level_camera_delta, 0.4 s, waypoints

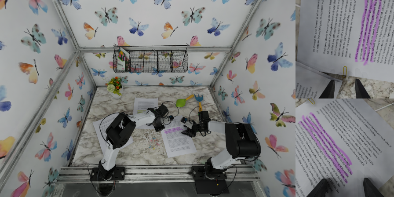R 278 875 408, -56 78 27, 44 0 90, 59. L 93 854 414, 27 96 11, 33 2 -95, 33. Camera 890, 0 78 63, 100 0 0

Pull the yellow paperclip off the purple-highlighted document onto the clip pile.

R505518496497500494499 L508524505498510496501
